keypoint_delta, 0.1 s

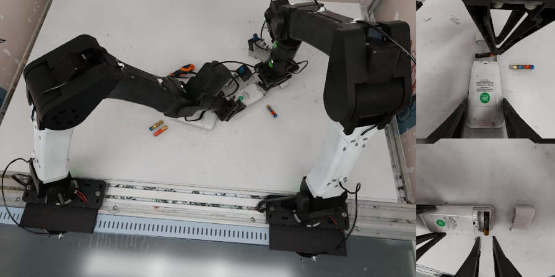R 175 656 442, -4 100 0, 86 3 50, 19. L 84 681 409, 65 66 38, 52 -1 -86, 54. Camera 700, 0 92 39, 100 0 0

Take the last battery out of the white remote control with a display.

R500515499505500500498500496 L497504501490504508505505483
